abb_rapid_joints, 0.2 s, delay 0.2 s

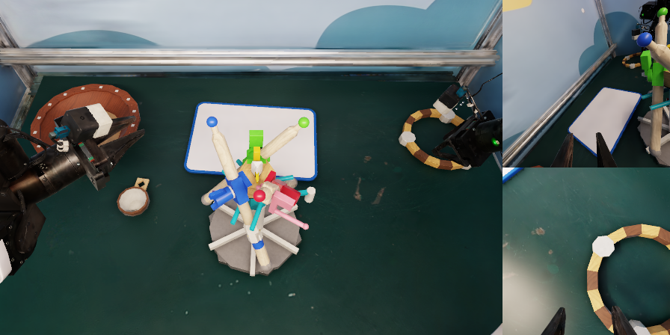R joints -22 120 94 -47 -29 -61, 461 -407 84, 42 35 -84, 67 -74 3, 41. L joints 2 72 39 27 50 28, 363 187 261, 65 -75 -8, -72 -58 -38, 24. Camera 4 10 703, 54 -1 -84, -1 -100 1
T_ROB_R: MoveAbsJ [-22.0,119.7,94.0,-47.1,-29.0,-60.8], vmax, fine, tool0;
T_ROB_R: g_MoveTo 40.8;
T_ROB_L: MoveAbsJ [1.6,72.5,38.9,26.9,50.2,27.6], vmax, fine, tool0;
T_ROB_L: g_MoveTo 24.1;

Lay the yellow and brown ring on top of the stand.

T_ROB_R: MoveAbsJ [-21.7,123.7,96.0,-47.7,-27.2,-60.4], vmax, fine, tool0;
T_ROB_R: g_MoveTo 41.3;
T_ROB_L: MoveAbsJ [2.7,72.5,42.8,23.5,51.1,23.8], vmax, fine, tool0;
T_ROB_L: g_MoveTo 24.0;
